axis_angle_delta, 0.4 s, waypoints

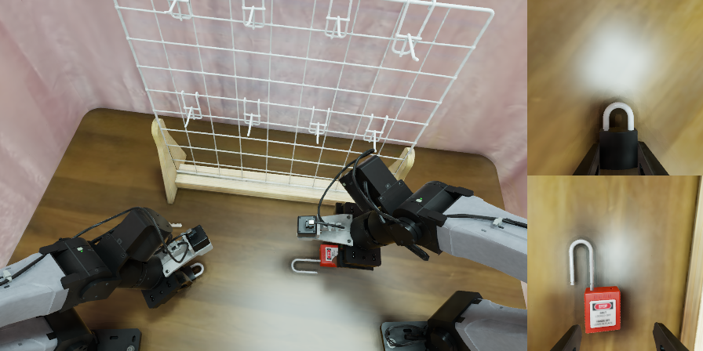R 171 -145 62, 18 31 -93, 98 -8 17, 64. L 127 148 19, 19 -40 -89, -86 -51 5, 31. Camera -83 -1 720, 52 -1 -85, -2 -100 0

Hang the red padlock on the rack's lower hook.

right position: -0.4 -0.8 -0.3; rotation: -0.83 0.55 0.03 1.8
left position: 0.1 0.5 -0.4; rotation: 0.79 -0.57 0.24 1.9; gripper: 2.1
